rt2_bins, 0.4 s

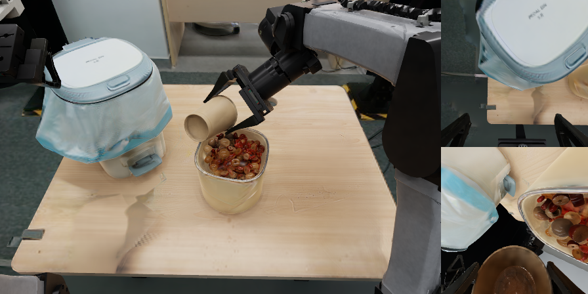R 339 13 196, -18 78 -60, -59 -57 -56, 71. L 273 303 316, 46 -1 -89, 2 -100 2, 93. Camera -77 0 568, 67 2 -75, 2 -100 0

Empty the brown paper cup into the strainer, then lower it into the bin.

0 139 143 153 113 38 158 68 128 128 128 128 128 128 0
